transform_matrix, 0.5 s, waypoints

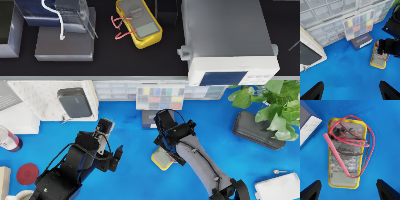R 259 -133 105, 12 -11 -99, -66 -75 0, 92. L 230 99 310, 66 -34 -67, -47 -88 0, 91. Camera 4 3 1082, 43 -5 -90, -2 -100 4
right matrix: 0.739 -0.663 0.119 0.259 -0.654 -0.748 -0.110 -0.133 0.162 0.004 -0.987 0.105; gripper: 0.092
left matrix: 0.594 -0.466 0.656 0.230 -0.316 -0.885 -0.343 0.099 0.740 -0.003 -0.673 0.310; gripper: 0.091

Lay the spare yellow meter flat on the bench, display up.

right matrix: 0.784 -0.530 0.322 0.250 -0.504 -0.847 -0.167 -0.142 0.361 -0.031 -0.932 0.183
left matrix: 0.506 -0.525 0.684 0.213 -0.315 -0.851 -0.420 0.088 0.803 -0.003 -0.596 0.281; gripper: 0.092
